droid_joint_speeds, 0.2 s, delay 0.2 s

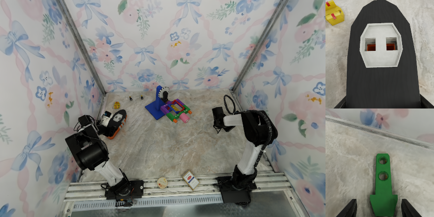R joints 5 112 52 -7 51 61, 376 -404 28, 32 -75 -58, -93 -38 -1, 54. L joints 35 100 54 -18 38 53, 363 431 67, 64 -32 -70, -45 -89 0, 74. Camera -123 113 859, 62 -3 -78, -5 -100 1

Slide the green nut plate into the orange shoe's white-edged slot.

[0.01, 0.00, 0.00, 0.00, 0.00, 0.01, 0.42, 0.00, 0.00, 0.00, 0.00, 0.00, 0.00, 0.65]
